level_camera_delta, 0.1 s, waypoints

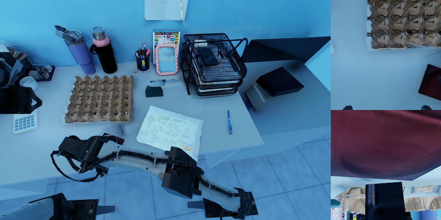R -198 635 240, -7 77 63, -100 -4 -7, 29. L -371 387 251, -3 87 49, 100 1 5, 58. Camera 707, 6 84 53, 100 -7 0

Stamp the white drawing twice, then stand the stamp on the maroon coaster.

R490516491497498503471 L501500500501500500501
